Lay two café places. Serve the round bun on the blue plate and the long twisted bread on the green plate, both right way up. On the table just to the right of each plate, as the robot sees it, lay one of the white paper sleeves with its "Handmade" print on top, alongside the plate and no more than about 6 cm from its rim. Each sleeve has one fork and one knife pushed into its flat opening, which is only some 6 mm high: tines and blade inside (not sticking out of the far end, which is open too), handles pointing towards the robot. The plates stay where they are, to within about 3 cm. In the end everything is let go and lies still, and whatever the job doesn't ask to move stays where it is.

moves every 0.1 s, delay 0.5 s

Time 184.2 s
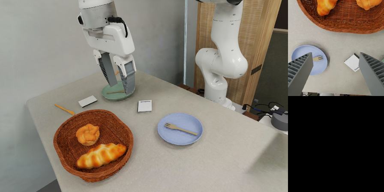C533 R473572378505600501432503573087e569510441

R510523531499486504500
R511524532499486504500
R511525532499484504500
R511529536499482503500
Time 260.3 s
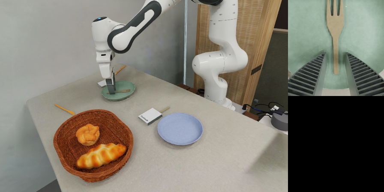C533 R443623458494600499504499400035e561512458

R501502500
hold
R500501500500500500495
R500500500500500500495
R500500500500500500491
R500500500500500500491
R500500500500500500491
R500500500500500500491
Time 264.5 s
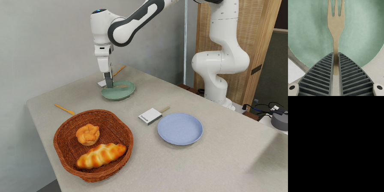C533 R441615458491600500506501400009e564511462

R505497500
R505497500
R505497500
R505493502499507497507
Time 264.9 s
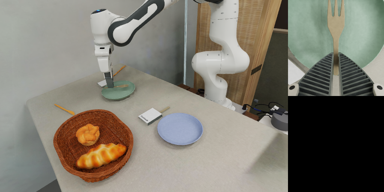C533 R442615458492600500505500400009e564511462

R506489505499512497500
R506485508499519498500
R506484511498524498500
R507485514499526498500
R508487516499527498500
R509490517499527497500
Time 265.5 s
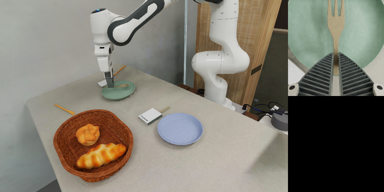C533 R442614458493600500503500400009e564511462

R509492518499528497500
R509495520499528497500
R509497520499528498500
R510498520500528498500
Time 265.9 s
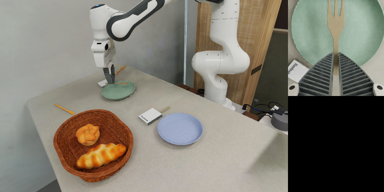C533 R443610462494600500480499402009e566511462

R510499520500528498500
R510500520500528498500
R510500520500528497500
R510500521500528497500
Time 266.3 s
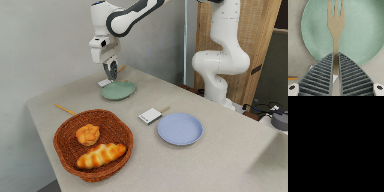C533 R445608468496600501454499411009e567511463

R509500521500528497500
R508500521501528498500
R508500520501529498500
R508501520501529497500
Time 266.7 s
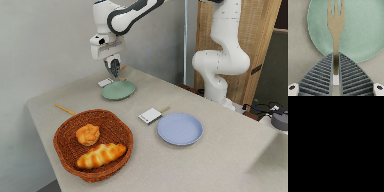C533 R448608475497600501431498428009e568511464

R508501521501529497500
R508501521502529497500
R507501521502529497500
R507501521502529497500
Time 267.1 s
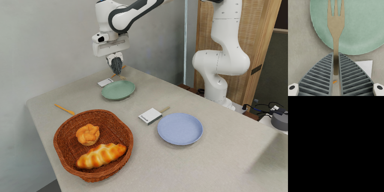C533 R450607482498600501414499450009e569511464

R506501521502529497500
R506501521502529498500
R506501521502529498500
R506501521502529498500
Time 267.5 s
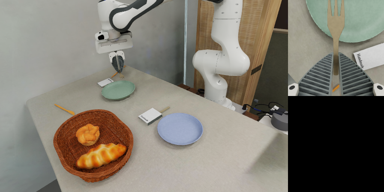C533 R453607489499600502403500476009e569511464

R506501521501529497500
R506501521501529497500
R506502523502529497500
R505504523503529497500
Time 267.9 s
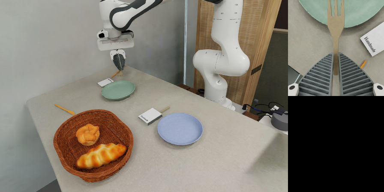C533 R455607496500600503400500504009e569511463

R505506522503529497500
R505510519503529498500
R504514517504529498500
R502518515504529498500
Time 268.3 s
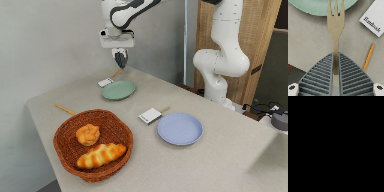C533 R457607502502600502405501531009e567511462

R501523513503528498500
R500528512503522499500
R498530512504516499500
R497528510504510500500
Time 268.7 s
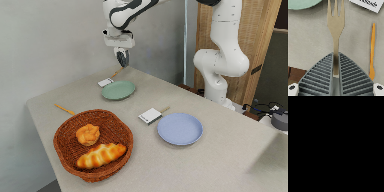C533 R459609507504600503417501556009e565511459

R496523508504507500500
R495519507503504500500
R495516506503503500500
R495515506503502500500
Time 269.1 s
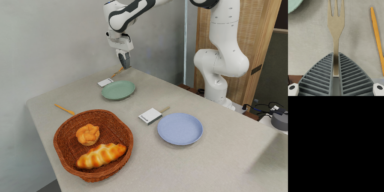C533 R461613509506600502433502575009e561512455

R495514506502502500500
R495514505
R495514505
R495514506503500501500
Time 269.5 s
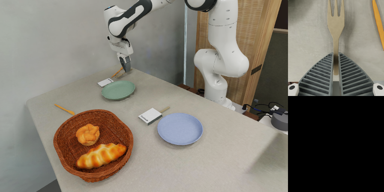C533 R461619510508600504438502578009e557512452

R495515505
R495515505503500500500
R496512505
R495510506
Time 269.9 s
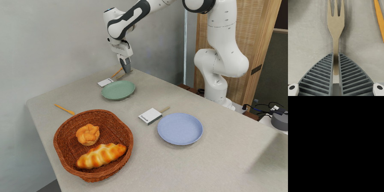C533 R461621510509599504439502579009e555513450

R495508506
R495507506
R495507506
R494507505
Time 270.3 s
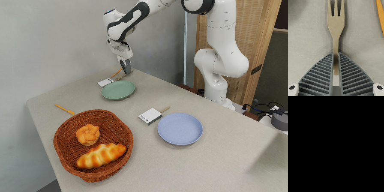C533 R461623510510599506439502579009e553514449

R494507505
R496506505
R496506504
R496505504
R496505504
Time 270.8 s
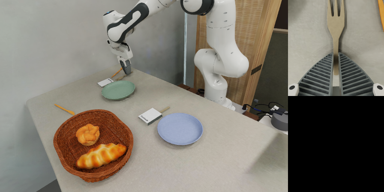C533 R461623510510599506439501579009e553514448

R497505504
R497505504
R497505504
R497505504
R497505504
R497505503
R498504503
R499503502
R500502502
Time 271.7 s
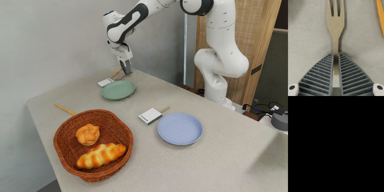C533 R461624511510599506440501580009e552514448

R500502502
R500503502
R500504502
R500504502
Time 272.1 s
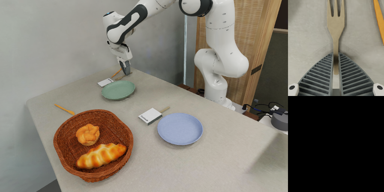C533 R460624511509599507440500580009e551514447

R500504502
R500504502
R500504502
R500504502
R500504502
R500504502
R500504502
R500504502
R500504502
R500499501
R499493500
R498494498500500501500
R496494497
R494495495
R493496493
R493496493
R495496495
R496496497
R497496499
R497496499
R497496499
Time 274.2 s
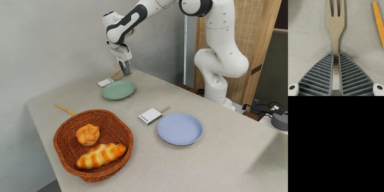C533 R459624510509599507439500579009e551514447

R497496499
R497496499
R498497499
R499497499
R500498499
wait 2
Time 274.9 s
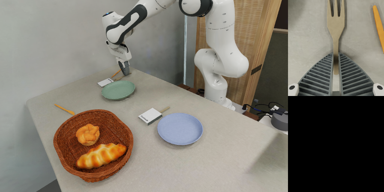C533 R458624510508599507439500579009e551515447

hold
R501499499
R501499499
R501499499
R502499499
R502500499
R502500499
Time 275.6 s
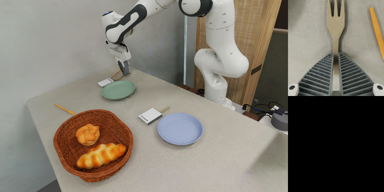C533 R458624510508599507439499579009e551515447

R502500499
R502500499
R502500499
R502500499
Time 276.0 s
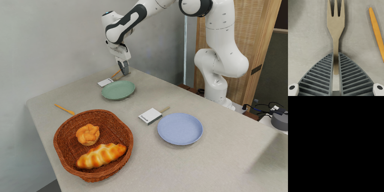C533 R457624510508599507440499580009e551515447

R502500499
R502500499
R502500499
hold
R499499498
R497499497
R496499496
R494499496
R494499496
R494500497
R494500498
R494501498
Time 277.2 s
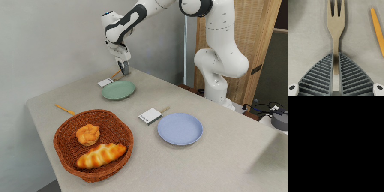C533 R457624509508599507439500580009e551515447

R494500498500500499500
R494500498
R493500498
R493500499
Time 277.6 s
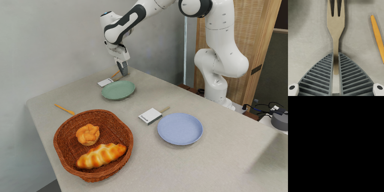C533 R456624507508599507439500579009e550515446

R495500500
R497499501
R499499502
R499499502
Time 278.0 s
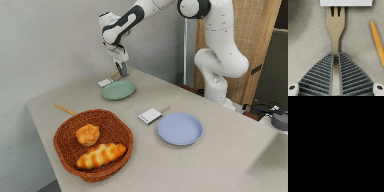C533 R454624506509599506439500580009e548516445

hold
hold
hold
hold
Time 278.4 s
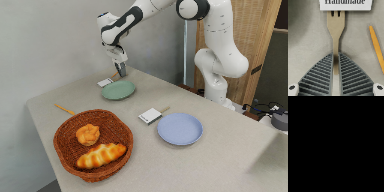C533 R453624505509599507439500580009e547516444

hold
hold
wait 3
R498500498
R496500497
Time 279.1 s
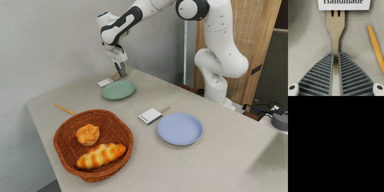C533 R453624506509599507440500580009e547517444

R494500495
R492500494
R491500494
R491500494
R491500495
R491500495
R490500495
